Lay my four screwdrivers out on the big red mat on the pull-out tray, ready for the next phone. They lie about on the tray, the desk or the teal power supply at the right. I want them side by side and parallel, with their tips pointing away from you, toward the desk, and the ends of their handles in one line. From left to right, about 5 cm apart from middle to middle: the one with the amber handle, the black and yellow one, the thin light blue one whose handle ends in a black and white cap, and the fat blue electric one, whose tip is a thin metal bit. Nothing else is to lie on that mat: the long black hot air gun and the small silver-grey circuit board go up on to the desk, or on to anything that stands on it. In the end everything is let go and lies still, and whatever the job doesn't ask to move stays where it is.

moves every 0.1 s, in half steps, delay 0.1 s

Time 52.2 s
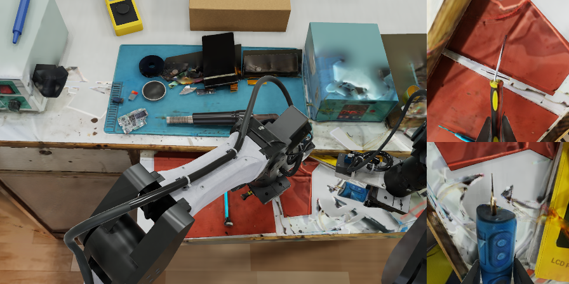C563 R579696318481598506533500595030 L526699325517598511554500416009

hold
hold
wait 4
L500494500
L500486500
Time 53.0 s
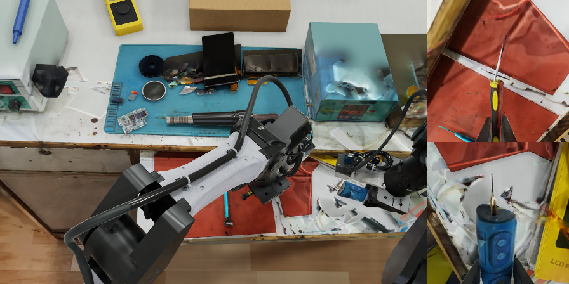C563 R579696318480598506533500595030 L526699325516598510554500416009

L496468501500494500492
L491454501503488499492
L462460495503458497492
L433466491508428495492
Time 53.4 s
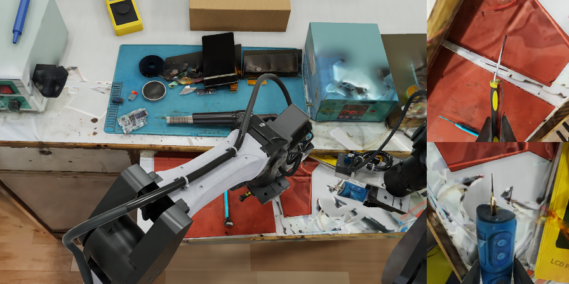C563 R579696318480598506532500595030 L525697323514599508556499417009

L390494479508390496492
L357524478504364501492
L356552480503364503492
L371562485505372504492
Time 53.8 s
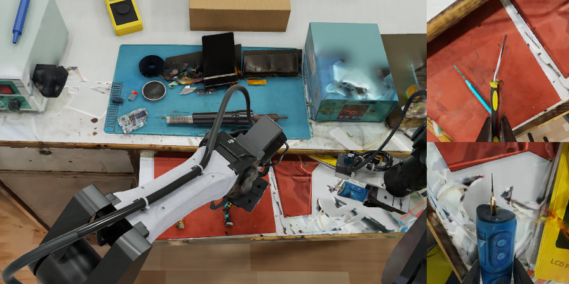C563 R579696318480598506532500595030 L510696319511598517587498452009

L410558491505408504492
L437550496505436504492
L461530501505462504492
L470520500502476505492
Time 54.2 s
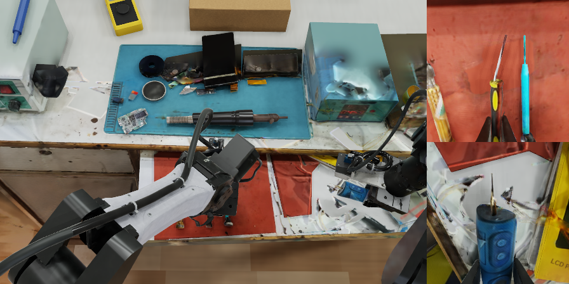C563 R579696318480598506532500595030 L499704317503598520600498492009

L474516501502484505492
L476514502502488505492
L475514499502490507492
L475514499502492507492
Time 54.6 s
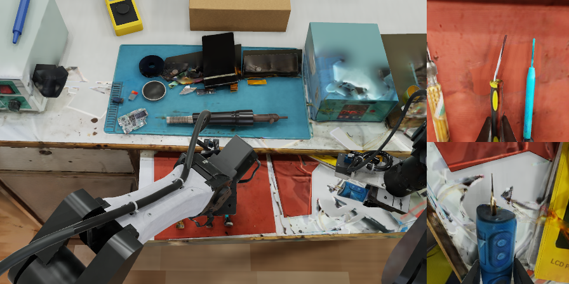C563 R579696318480598506532500595030 L499705317503598521600497497009

L475514499502492507492
L481510500502494507492
R492500499500504500490 L489504500502496505516
R485500501500508500490 L494502500501498503516
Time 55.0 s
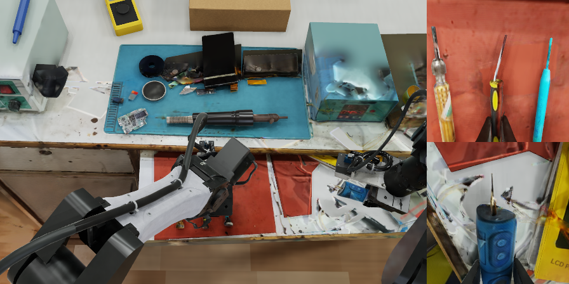C563 R579696318480598506532500595030 L496706317500598522600500500012

R451500501500532500490 L496486499499500502512
R413500500499554502490 L500470500
R366498494499584504490 L501454503
R343494494499608504490 L510436512506500494500
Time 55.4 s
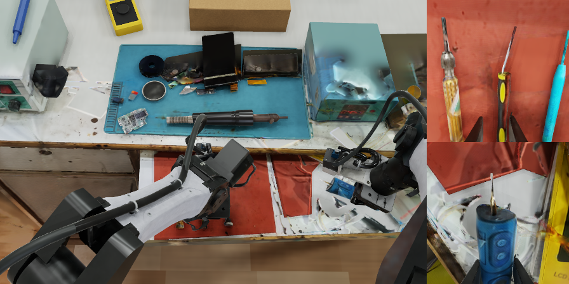C563 R570697320482598510543499590030 L494706315496598519600504501024

R333494492498628506490 L494434517510502491500
R336500489495640507490 L474444514511502493500
R347510489496646505490 L426446505510504495500
R347518489497650501490 L384448490509506499500
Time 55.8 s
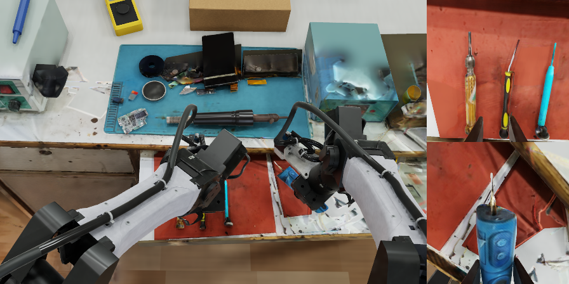C563 R543696322486597518577500564030 L490698317498597523600501503024

R376530491500636500490 L354442485508510501500
R405544493503622499490 L350440484511516500500
R451552493499594496490 L352444480509520499511
R496548492500566494490 L359446479506524500511
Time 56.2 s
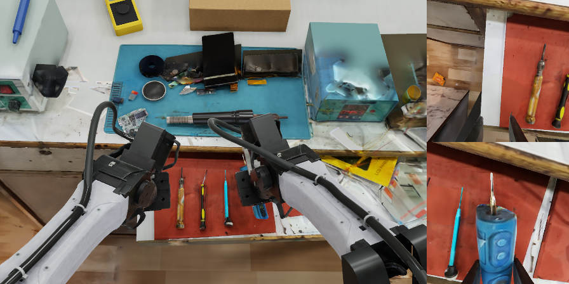C563 R519701321493598520599504515030 L460687315496595530599501510030

R520528497503542492490 L387456483504528499510
R523518496503524491490 L414466486505530498506
R520516492502514490490 L458478491503530497500
R518514492502510490490 L488484498504528495500
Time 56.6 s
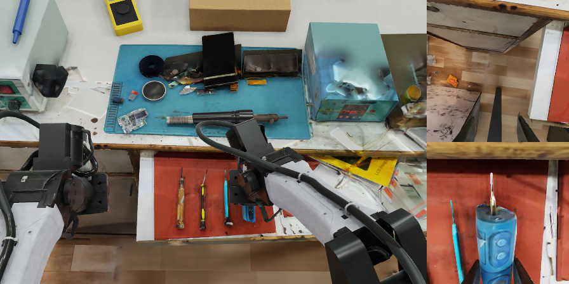C563 R519702322496598522600504500030 L439682312494595532600503509040

R516514491502508490490 L510488502502524494500
R516514491502506490490 L514488503502516494500
R513510492501504492490 L516488504503512492500
R510506495 L515488505505510493500
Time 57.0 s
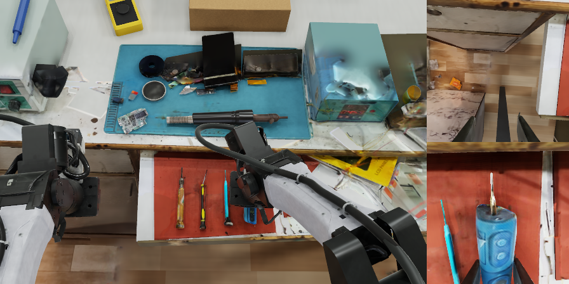C563 R520704321499598522600501498030 L439682312496595531600503503040

R507502498501502496518 L515488505505510493500
R507502498501502498518 L513488505504508495500
R505482498501502498515 L511490506504506495500
R501462498 L507490505503504497500
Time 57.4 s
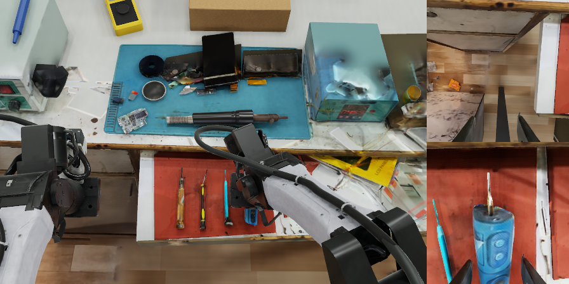C563 R521704320502597522600499497046 L440682312499595532600501500040

R497442503 L504490506
R487420519508498507500 L502492505
R464402517516498508500 L501494504
R445394506518496509500
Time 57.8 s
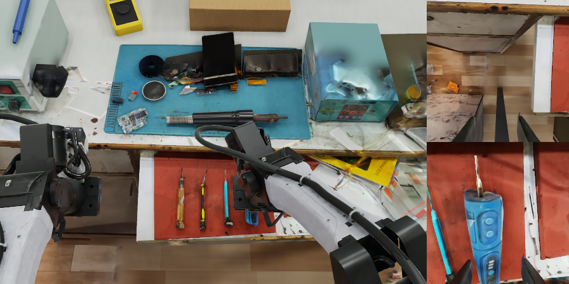C563 R523699317505598518600496497046 L440681312500594533600500499040

R413388488523496508500
R395386479524498509500
R403412480524502509500
R422438487522506510500
